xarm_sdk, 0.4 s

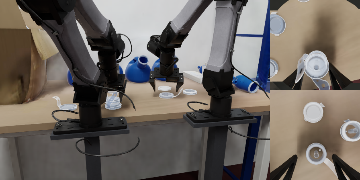R 287 -115 38, 42 -13 -90, -30 -95 0, 92. L 188 126 38, 39 -9 -92, -25 -97 -1, 62. Camera -577 173 276, 95 -17 -26, -17 -98 0
right.set_servo_cartesian([286.5, -114.6, 37.9, -179.8, -26.0, -17.5])
right.set_gripper_position(850)
left.set_servo_cartesian([187.8, 125.6, 38.4, -179.4, -23.6, -14.7])
left.set_gripper_position(575)

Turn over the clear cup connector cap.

right.set_servo_cartesian([283.8, -116.9, 15.6, -180.5, -25.2, -17.3])
left.set_servo_cartesian([192.4, 123.0, 32.1, -179.8, -24.7, -14.5])
left.set_gripper_position(459)
